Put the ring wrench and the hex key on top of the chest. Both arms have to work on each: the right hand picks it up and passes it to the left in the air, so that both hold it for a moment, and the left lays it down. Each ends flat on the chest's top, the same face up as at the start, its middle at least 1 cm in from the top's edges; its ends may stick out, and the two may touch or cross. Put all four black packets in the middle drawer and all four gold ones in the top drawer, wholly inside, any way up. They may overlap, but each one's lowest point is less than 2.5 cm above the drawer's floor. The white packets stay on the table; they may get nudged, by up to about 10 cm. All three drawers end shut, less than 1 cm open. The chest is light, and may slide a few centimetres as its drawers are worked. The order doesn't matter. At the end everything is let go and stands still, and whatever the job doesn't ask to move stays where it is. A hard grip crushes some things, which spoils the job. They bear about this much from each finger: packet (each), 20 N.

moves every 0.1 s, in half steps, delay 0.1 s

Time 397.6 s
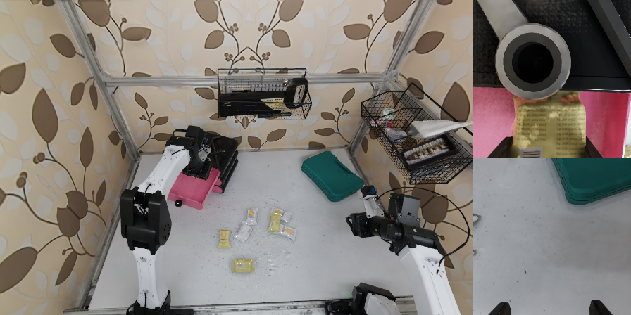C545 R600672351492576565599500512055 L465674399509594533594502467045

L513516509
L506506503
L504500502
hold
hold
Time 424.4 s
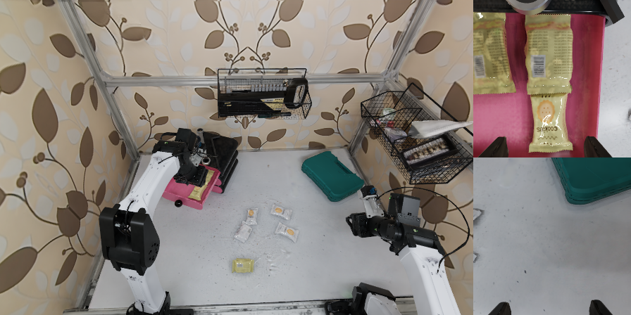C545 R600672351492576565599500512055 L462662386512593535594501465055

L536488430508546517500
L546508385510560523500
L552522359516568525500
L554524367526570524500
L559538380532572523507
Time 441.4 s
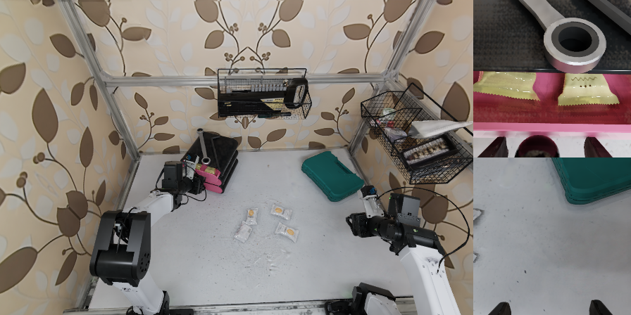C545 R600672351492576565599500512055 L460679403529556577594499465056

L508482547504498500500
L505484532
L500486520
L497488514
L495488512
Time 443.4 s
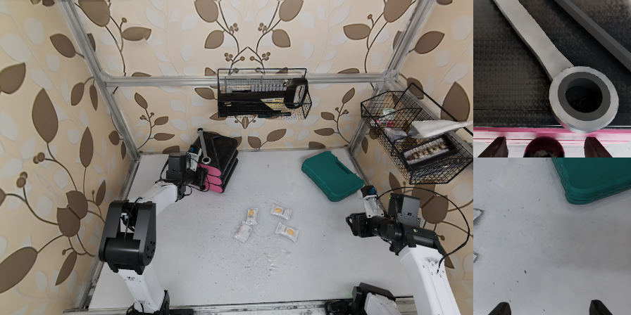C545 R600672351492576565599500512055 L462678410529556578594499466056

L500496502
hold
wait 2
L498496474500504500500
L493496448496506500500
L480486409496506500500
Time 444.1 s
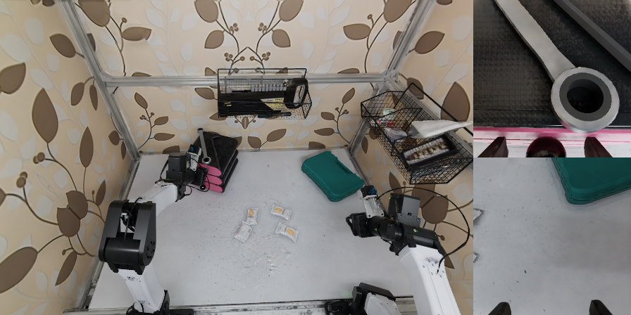C545 R600672351492576565599500512055 L461677410529555579594499466056

L471480374494506501500
L462482369494506501514
L465494379490506501514
L478516408486506501508
L485532427484506501500
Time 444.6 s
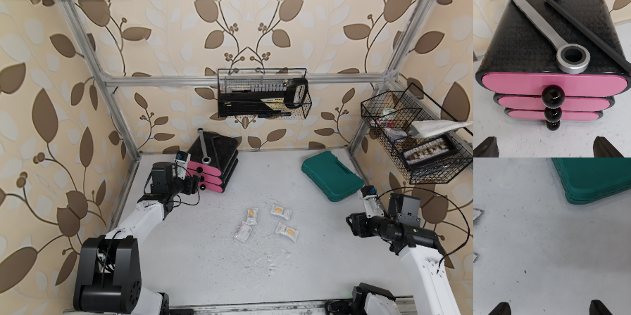C545 R600672351492576565599500512055 L454666393527548583595502468069

L495542446482506502500
L500546456480506502500
L505542463482506502500
L505540463482506502500
L505538465484506501500
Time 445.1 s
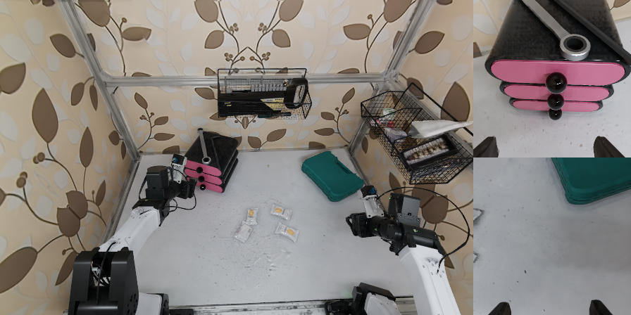C545 R600672351492576565599500512055 L453666390526549583595502469070

L505538465484506501500
L505534469484506499500
L504524480488506499500
L503516488492504499500
L501508494
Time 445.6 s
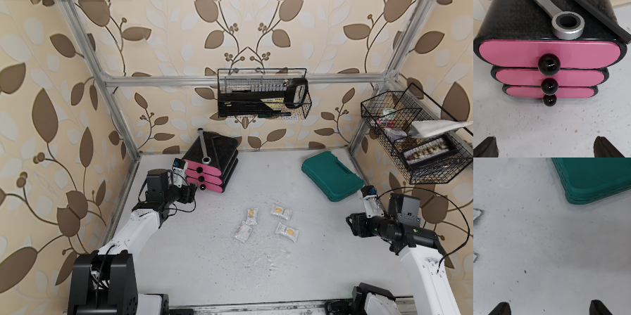C545 R600672351492576565599500512055 L453670386528554579594500466070

L502504496
hold
hold
L498496502
L498498502
L498498502
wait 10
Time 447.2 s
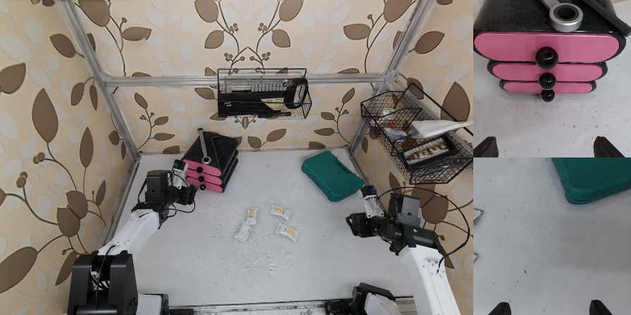C545 R600672351492576565599500512055 L453671385529555578594499466070

hold
hold
hold
hold
hold
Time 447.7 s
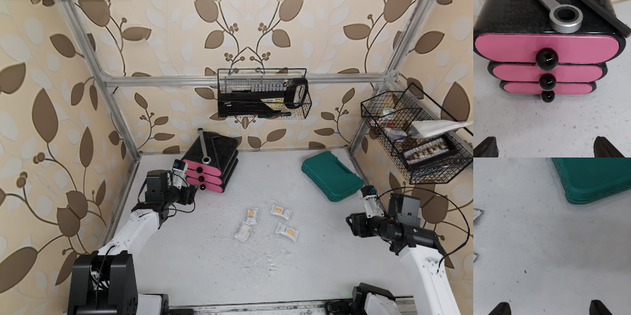C545 R600672351492576565599500512055 L453671385529555579594499466070

done
